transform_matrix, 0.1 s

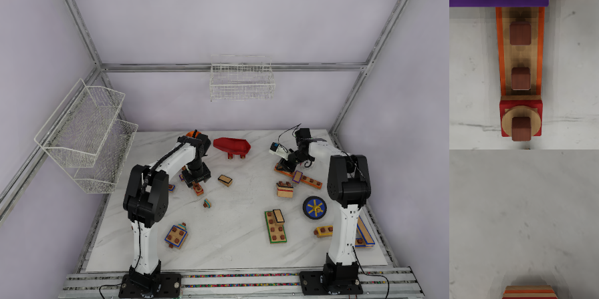R 484 -216 31, 25 43 -87, 87 -50 0, 31. L 363 164 76, 0 0 -100, 50 -87 0, 55. Camera -127 62 878, 65 -1 -76, -2 -100 0
right matrix: 0.433 0.867 0.247 0.484 0.753 -0.498 0.431 -0.216 0.496 -0.001 -0.868 0.031; gripper: 0.031
left matrix: 0.869 0.495 -0.001 0.363 0.495 -0.869 0.003 0.164 0.000 -0.003 -1.000 0.076; gripper: 0.055

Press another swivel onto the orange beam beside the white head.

right matrix: 0.438 0.866 0.239 0.483 0.753 -0.499 0.428 -0.217 0.490 -0.007 -0.872 0.028; gripper: 0.056
left matrix: 0.869 0.495 0.000 0.363 0.495 -0.869 0.002 0.165 0.001 -0.002 -1.000 0.077
